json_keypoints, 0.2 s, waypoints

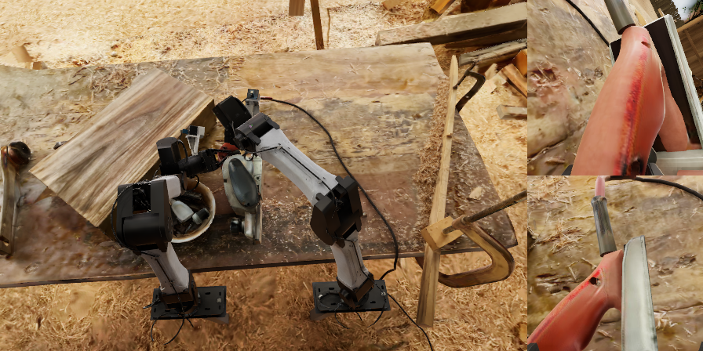R 437 32 203, 64 -7 -77, -15 -99 -4, 95. L 420 120 109, 47 -85 -25, -40 -45 80, 42. Camera -105 10 971, 46 -1 -89, -4 -100 -1
{"right": {"points": [359.9, 40.1, 295.4, 445.1, 88.4, 205.4, 428.0, -24.8, 201.4]}, "left": {"points": [364.2, 221.7, 138.6, 408.2, 106.0, 133.8, 432.6, 133.9, 84.3]}}

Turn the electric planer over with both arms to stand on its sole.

{"right": {"points": [377.6, 39.8, 275.3, 457.3, 83.2, 178.1, 453.2, -30.2, 191.3]}, "left": {"points": [364.7, 222.9, 134.3, 421.3, 119.4, 110.5, 427.8, 128.6, 94.1]}}
